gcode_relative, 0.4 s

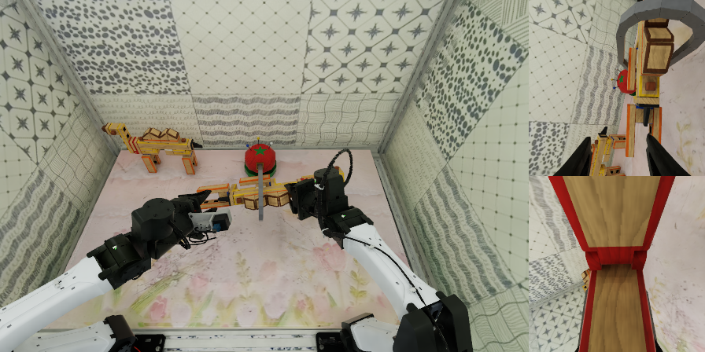R 362 -141 225, 71 50 -50, -51 -12 -85, 31. L 286 71 285, 81 -49 -32, -46 -19 -87, 49. Camera -107 -68 869, 63 0 -77, -1 -100 0

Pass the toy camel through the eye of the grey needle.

T1 G91 G1 X0.1 Y-11.9 Z0.1 A-0.1 B0.5 C0.0 S0.0
T2 G91 G1 X1.1 Y-1.0 Z4.6 A-0.8 B-0.5 C0.1 S49.2
